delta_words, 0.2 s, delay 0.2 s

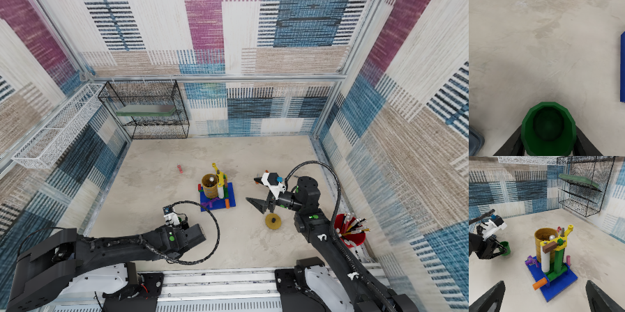R 62 573 304, -90 15 40, 41 2 91, 82. L -242 753 234, -27 72 64, 92 0 39, 43. Camera 794, -1 78 62, 100 1 0

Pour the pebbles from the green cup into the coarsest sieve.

R right 0 tipaway 0 open 1 L left 1 up 2 tipaway 1 close 43
